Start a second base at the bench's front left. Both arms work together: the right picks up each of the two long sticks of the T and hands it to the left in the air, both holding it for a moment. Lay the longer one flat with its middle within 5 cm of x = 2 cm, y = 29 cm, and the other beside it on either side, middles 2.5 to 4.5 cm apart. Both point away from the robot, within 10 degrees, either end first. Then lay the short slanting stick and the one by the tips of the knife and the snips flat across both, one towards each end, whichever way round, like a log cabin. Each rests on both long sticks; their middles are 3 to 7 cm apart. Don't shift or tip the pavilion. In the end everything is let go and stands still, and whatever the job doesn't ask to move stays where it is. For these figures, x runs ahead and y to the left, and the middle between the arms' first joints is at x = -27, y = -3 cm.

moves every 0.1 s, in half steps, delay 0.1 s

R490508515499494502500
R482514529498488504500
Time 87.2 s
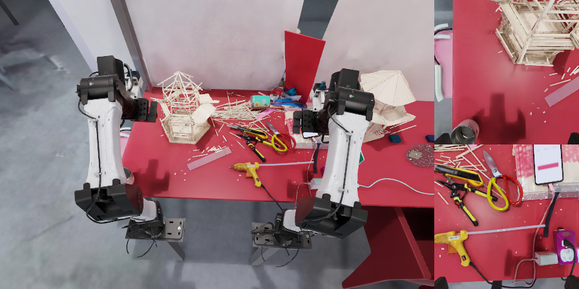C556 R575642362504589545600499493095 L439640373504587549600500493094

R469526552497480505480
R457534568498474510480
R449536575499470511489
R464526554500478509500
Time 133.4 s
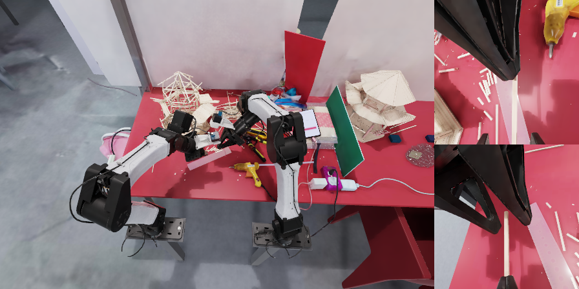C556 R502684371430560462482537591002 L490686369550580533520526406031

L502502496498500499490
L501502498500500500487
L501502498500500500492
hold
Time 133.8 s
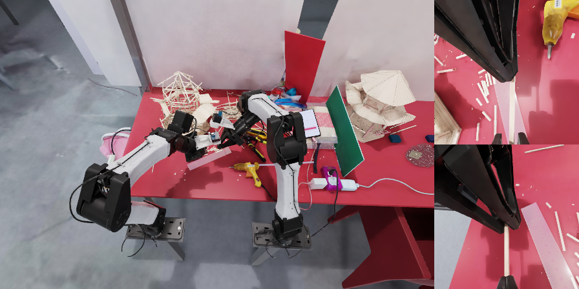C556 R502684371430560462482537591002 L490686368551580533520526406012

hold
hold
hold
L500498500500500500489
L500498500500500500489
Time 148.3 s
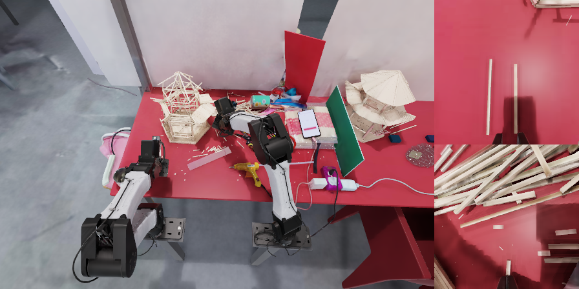C556 R506712421486583554590534473002 L440702362487582556599515501013

R497450512511498510499 L502490501
R499450511509498509499 L501490503
R500450509509498509499 L503492504
R500452509508500506499 L502496501
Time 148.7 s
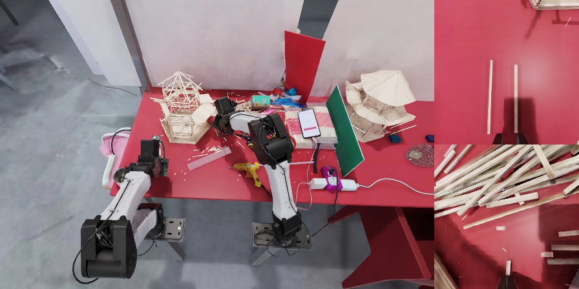C556 R505712422485582555590535473002 L440701362487581556599515501013

R502452510508500506499
R502452510510500507499
R502452510510500507499
R502452510508500506499
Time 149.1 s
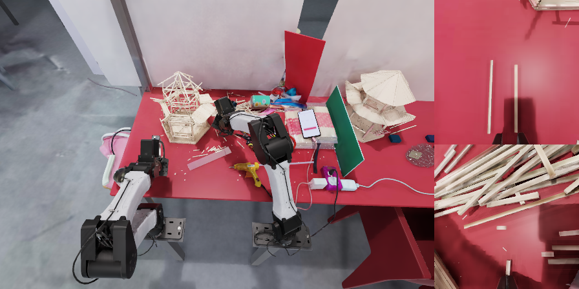C556 R505712422485582555590535473002 L440701362487582556599515501013

R502452510508500506499
R502452510508500506499
R502452510508500506499
R502452510508500506499
R502452510508500506499
R501456507508500506499
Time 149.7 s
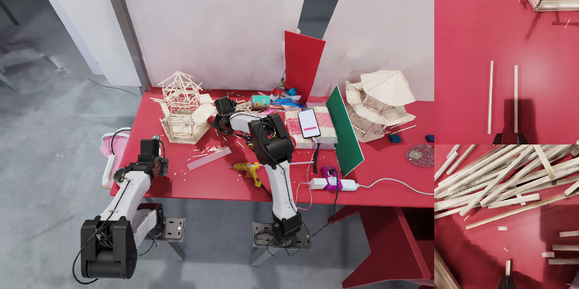C556 R505711422484581556590536473002 L440700362487582556599515501013

R502468505505500504499
R500488500
hold
R499506497
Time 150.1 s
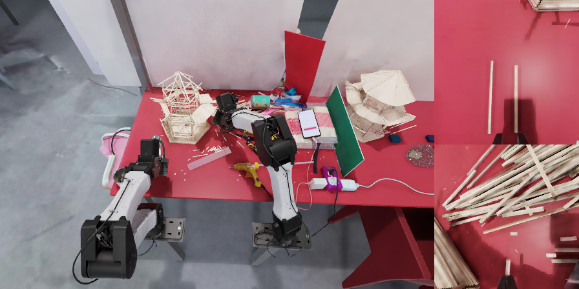C556 R505705423483579559589539474002 L440700362487582556599515501013

R501506498
R501506498
R501506498
R505506489 L490484502498500499507
R509504480 L479468503496498498507
R515502469 L465448503495496496528
R517496468499498497499 L461440499492500494524
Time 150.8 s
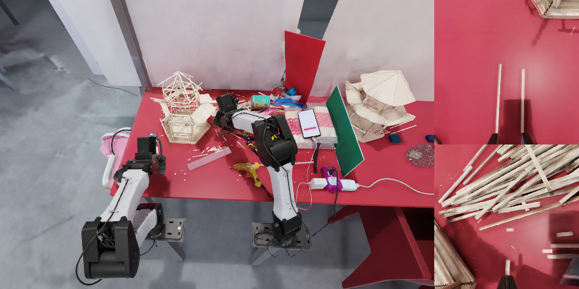C556 R506706421483580557589538474002 L437696363485581557599515505025

R516490470 L460442492487502494513
R510492483 L481470489487506494500
R512492479498498495499 L485476484484508492506
R513490473496496489499 L480472477483508490506
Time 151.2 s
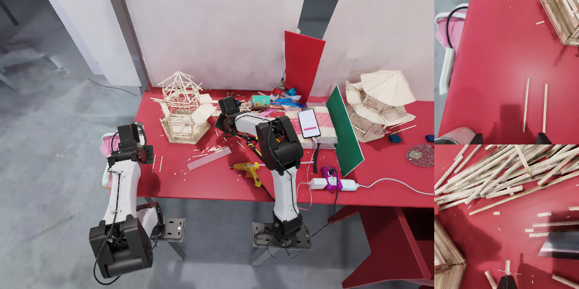C556 R509705416483581557589537473002 L429684364484581556599513510045

R518488462492496485499 L465450481485504489500
R517494464493496483499 L477460487490506493500
R512492451494488484499 L484464483489510490500
R509492435494478484499 L482466478488510488500
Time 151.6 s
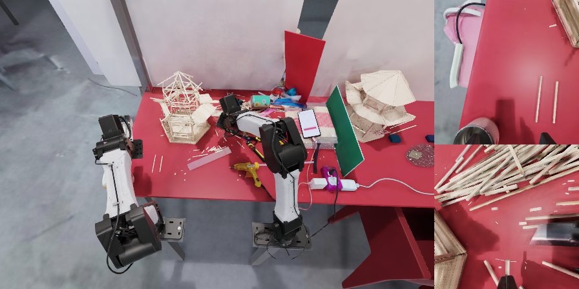C556 R510701413485582556590535473002 L422675363484584553599511512049

R501486419492472485499 L466450477489506486500
R493484439494474488499 L481464484492508489500
R484486439495470491499 L486466482493510488500
R483496432494466490499 L483466479491508487500
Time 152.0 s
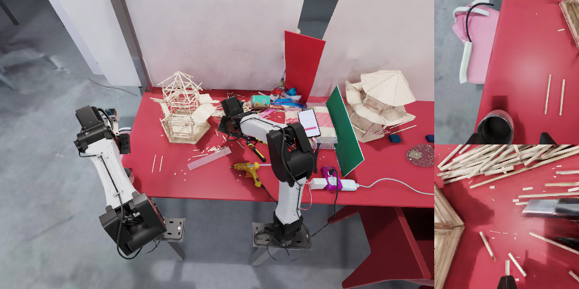C556 R512696405484582554593531481002 L414666361485585551599509514049

R482502416493462488499 L471452477492504485500
R482502436494468490499 L485468484494506488500
R477500432495464491499 L496480485495510487500
R474502424495458491499 L500488482493510486500
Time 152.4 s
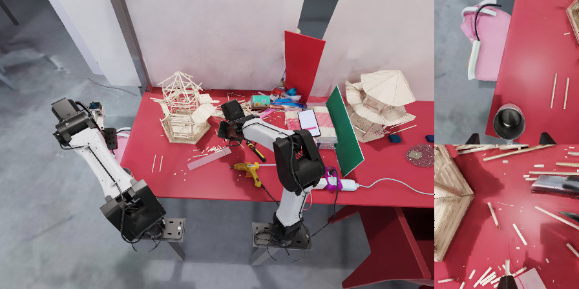C556 R510694396479583551596528494002 L408657359486586549598507516049

R479510428494462490499 L499490488495508487500
R473506425494456490499 L504498495496508489500
R467506425495452491499 L516508499498508490500
R463512416494446488499 L515510501497508492500
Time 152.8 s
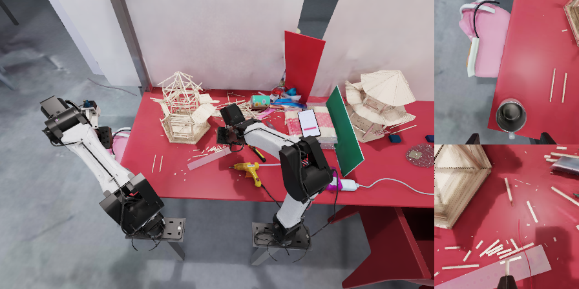C556 R507692387473584547596526510002 L406655357489587548599504515049

R455514412494442488499 L511510501499506493500
R450514423494440488499 L510508502499506493500
R450516428494440488499 L510508502499506493500
R445516434494440488499 L510508502501506494500
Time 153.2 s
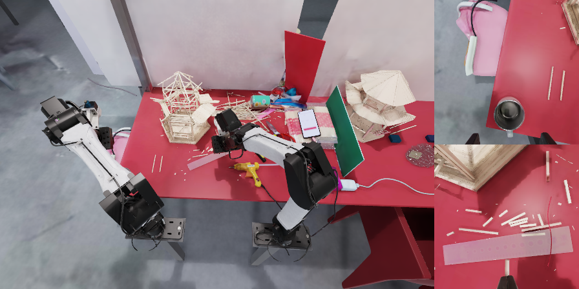C556 R500691376465585538591522534002 L407655357490588547599503514049

R440512440495440491499 L507508503501506494500
R431508450497438492499 L507508503501506494500
R424508459496438494499 L507508503500504496500
R419516466495438491499 L507508503500504496500
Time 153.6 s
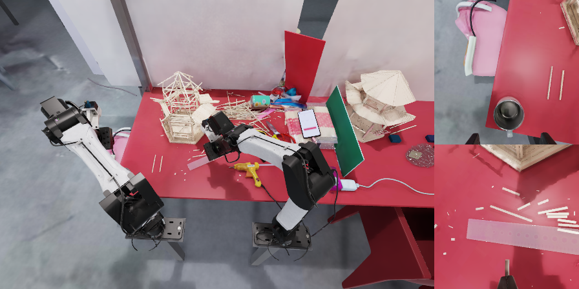C556 R491690369458586528580520557002 L407655357491588547599503514049

R416520467495440491499 L507508503500504496500
R411522469495440491499 L505508503500504496500
R408524470494440493499 L507508503498504495500
R434526475494454493499 L507508503500504496500
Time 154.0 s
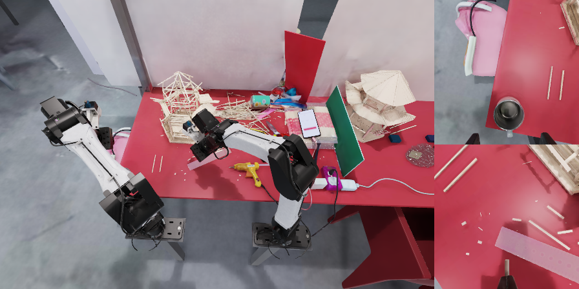C556 R477690366454587517562517577002 L407655357491588547599503514049

R438530477494456495499 L507508503500504496500
R433534477494454495499 L505508503500504496500
R433532482494458495499 L505508503500504496500
R425540480494456495499 L505508503500504496500
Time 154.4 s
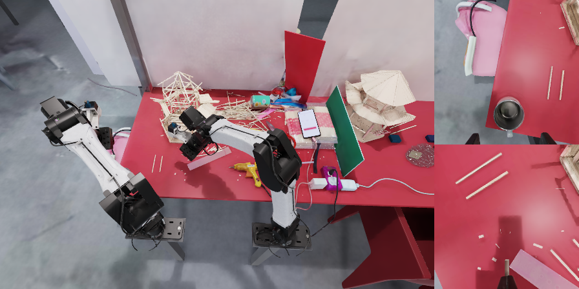C556 R466691367452587509546516587002 L407655357491588547599503514049

R425544476494456495499 L507508503500504496500
R428544479494458495499 L507508503500504496500
R430552475493458497499 L507508503500504496500
R439554475492460494499 L505508503500504496500
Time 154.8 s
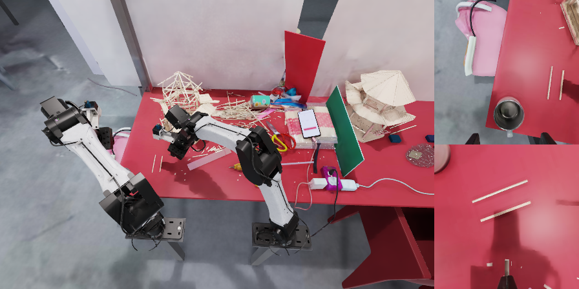C556 R454693367451587502530515594002 L407655357491588547599503514049

R445556476491464496499 L505508503500504496500
R454554476491468496499 L506508501
R472548471492474494499 L506508501
R475544473492478494499 L506508501
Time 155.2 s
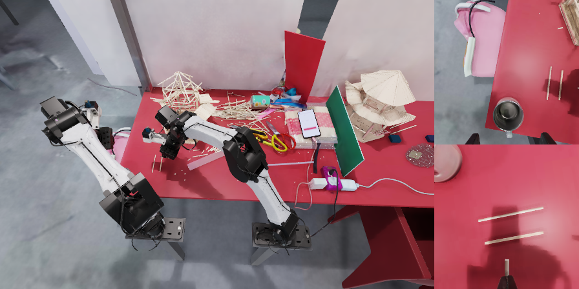C556 R445697368451587496517514597002 L407655357491588548599503513049

R477542474491478496499 L506508501
R476544475491480496499 L504508500
R482548474491482496499 L504508500
R484550473490482493499 L504508500
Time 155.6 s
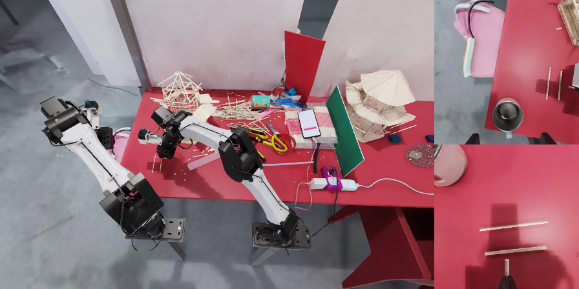C556 R442698368451587494511514598002 L407655357492587548599502512049

R482546474489482495499 L503508499
R479544474491484496499 L503508499
R486544473489486495499 L503508499
R494542471490488493499 L503508499
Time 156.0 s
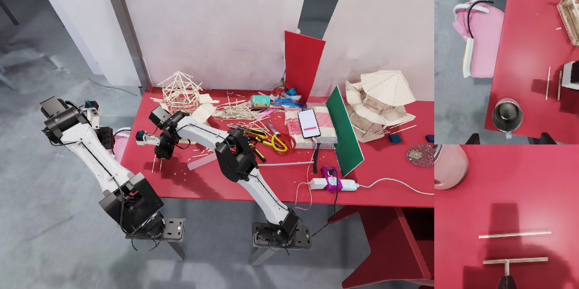C556 R439699368451587492507513599002 L407655357492587548599502512049

R495538473489488495499 L503508499
R497538474491490496499 L503508499
R497538474491490496499 L503508499
R496538476491492496499 L503508499
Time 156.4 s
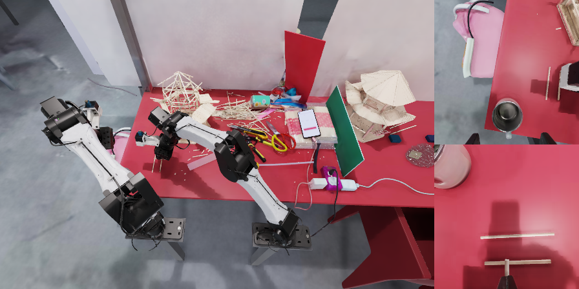C556 R439700368451587491506514599002 L407655357492587548599502512049

R496538476491492496499 L503508499
R496538476491492496499 L503508499
R496538476491492496499 L503506499
R496538476491492496499 L501504498
R498536477492492494499
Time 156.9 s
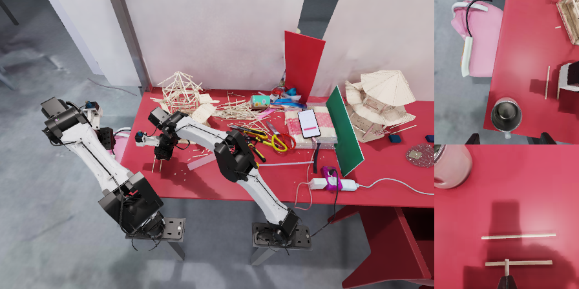C556 R439700367451587490505514599002 L407656357493588547599501512049

R499528484494494495499
R502514492495496497499
hold
R500492500
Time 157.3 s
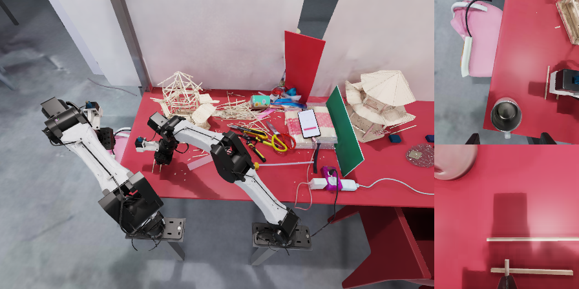C556 R439705365454588485503518598002 L408656357493588547599501512049

R501492503
R501494503
R501494503
R501494503
R501494503
R501494503
R501494503
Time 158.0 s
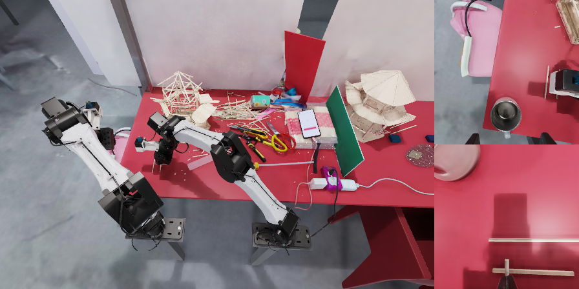C556 R438705364454587485502518598002 L408656357493588547599501512049

R503498504
R504500502
hold
R503500504
R496504503
R490510502
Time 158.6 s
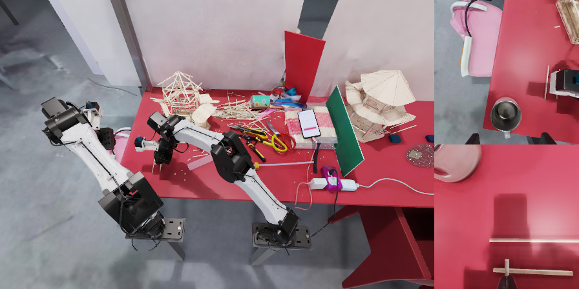C556 R438704364453587485502518598002 L408656357494588547599501512049

R482518500501498498499
R479524497
R478524494
R487518494
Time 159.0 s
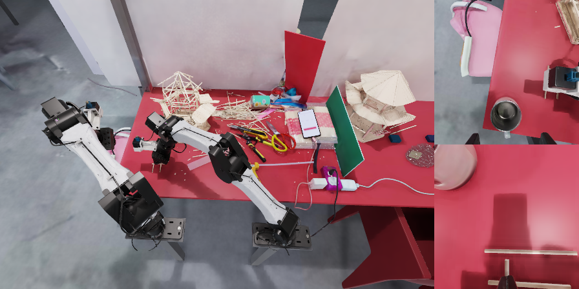C556 R435706365453587485501517598002 L408656357494588547599501512049

R493514497499498497499
R494512499
R493516501
R495516497
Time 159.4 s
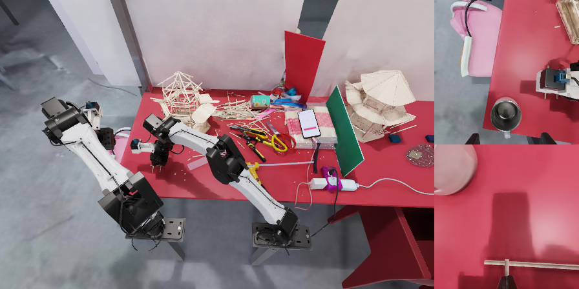C556 R433708365453587484500518598002 L408656357494588547599501512049

R497516496
R498514495
R499510497
R499508497
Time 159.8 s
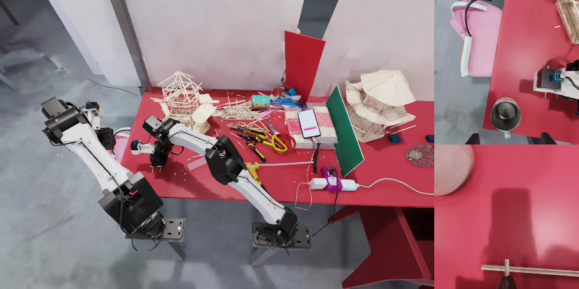C556 R433710364454587484500518598002 L408656357494588547599501512049

R499508497
R498508499
R500508500
R498508499
R498508499
R498508499
R498506499
R498506499
R498506499
R498506499
R498506499
R498506499
R498506499
R498504499
R500504500
R500504500
R500506500
R500504500
R500504500
R500504500
R500504500
R500504500
R500504500
R500504500502500501514
R500504500500500500507
R501504498
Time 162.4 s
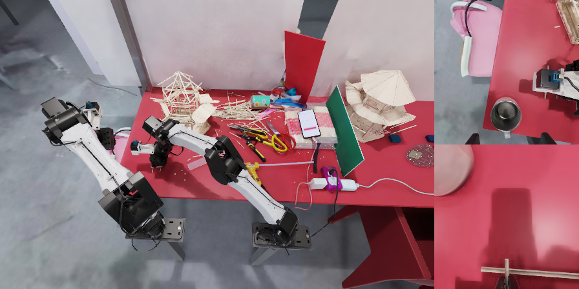C556 R433711364454587484500518598007 L408656357494588547599501512049

hold
hold
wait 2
R500498500500500500507
R500498500500500500507
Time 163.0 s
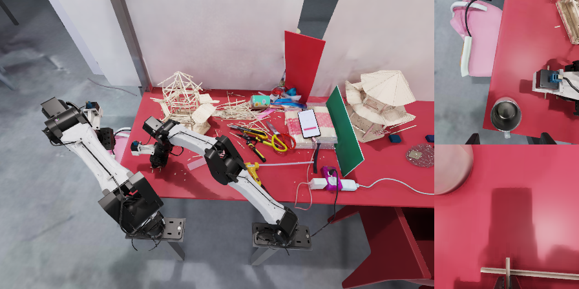C556 R433711364454587484499518598008 L408656357494588547599501512049

R504480500502500501507
R511464501
R523444502
R534424503503502499500
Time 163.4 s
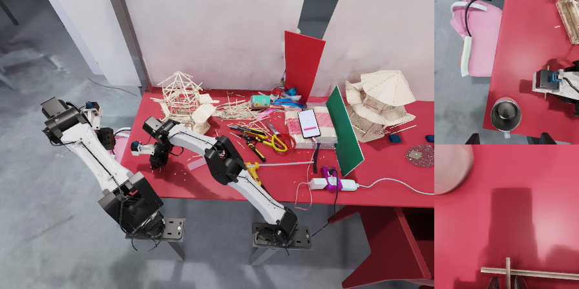C556 R433711364455587483499518598015 L408656357494588547599501512049

R559414510504506502500
R575408514507508503500
R576418521509510504500
R574426531514512509500
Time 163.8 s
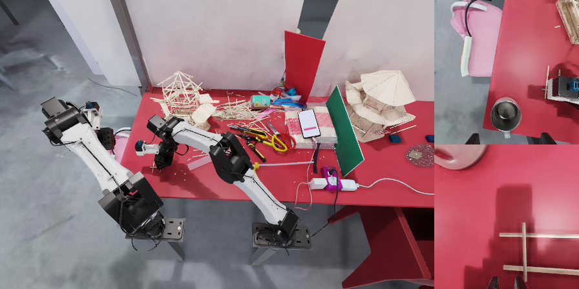C556 R442706361458589482502521598015 L408656357494588547599501512049

R576440532515512510500
R584450524514512507500
R584450529516514508500
R583450531520514509500
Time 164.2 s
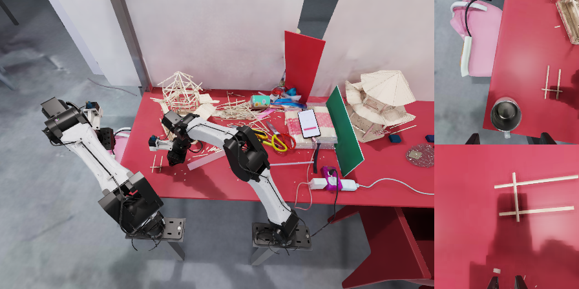C556 R455701363456589486508520598015 L408656357494588547599501512049

R586454528520514509500
R561458525518510509500
R560464527518510509500
R567470527519512507500
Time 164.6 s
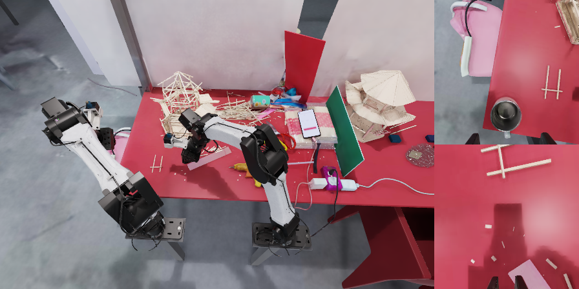C556 R468699364454589492514516598015 L408656357494588547599501512049

R587476521517514506500
R568472525517514506500
R564470533519514507500
R566476534520516505500
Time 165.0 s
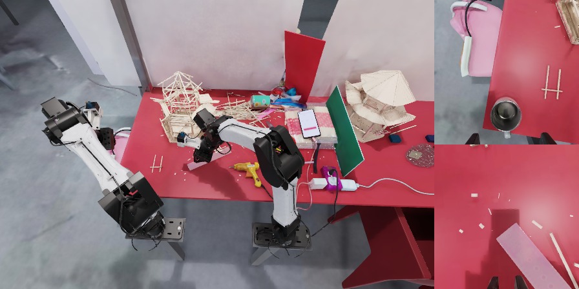C556 R480698366453588498521513597015 L408656357494588547599501512049

R585484531519518502500
R568480530518514504500
R564478543521516503500
R564480552521516503500
